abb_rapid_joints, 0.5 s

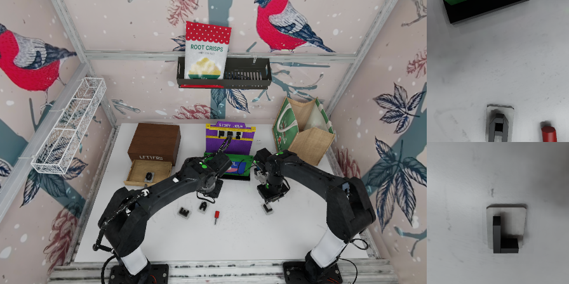R joints 27 99 71 -69 0 5, 246 -182 82, -13 -5 -99, 37 -93 0, 22. L joints -47 97 76 -54 -12 -23, 279 65 129, 31 -4 -95, -36 -93 -8, 40. Camera -128 72 919, 63 -3 -78, -2 -100 2
T_ROB_R: MoveAbsJ [26.9,98.8,70.7,-69.1,0.1,5.1], vmax, fine, tool0;
T_ROB_R: g_MoveTo 21.9;
T_ROB_L: MoveAbsJ [-47.0,96.7,76.2,-54.1,-11.8,-22.7], vmax, fine, tool0;
T_ROB_L: g_MoveTo 39.8;

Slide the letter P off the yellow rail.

T_ROB_R: g_MoveTo 22.9;
T_ROB_L: MoveAbsJ [-49.9,90.2,67.3,-26.6,-29.0,-24.1], vmax, fine, tool0;
T_ROB_L: g_MoveTo 39.7;
